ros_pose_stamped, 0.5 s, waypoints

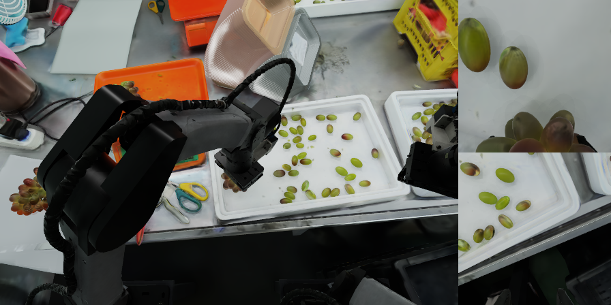R 207 -352 191, 15 -5 -99, -35 -94 -1, 34. L 273 -29 44, -4 3 -100, -76 -65 1, 59. Camera 50 -29 654, 43 3 -90, -1 -100 -4
right_pose: {position: {x: 0.2070, y: -0.3520, z: 0.1915}, orientation: {x: 0.981, y: -0.178, z: 0.080, w: 0.011}}
right_gripper: {position: 0.0344}
left_pose: {position: {x: 0.2733, y: -0.0288, z: 0.0444}, orientation: {x: -0.909, y: 0.416, z: 0.024, w: 0.005}}
left_gripper: {position: 0.0589}

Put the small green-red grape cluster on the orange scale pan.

right_pose: {position: {x: 0.2070, y: -0.3519, z: 0.1915}, orientation: {x: 0.981, y: -0.178, z: 0.080, w: 0.011}}
left_pose: {position: {x: 0.3175, y: 0.0020, z: 0.1729}, orientation: {x: -0.905, y: 0.425, z: 0.006, w: 0.004}}
left_gripper: {position: 0.0558}
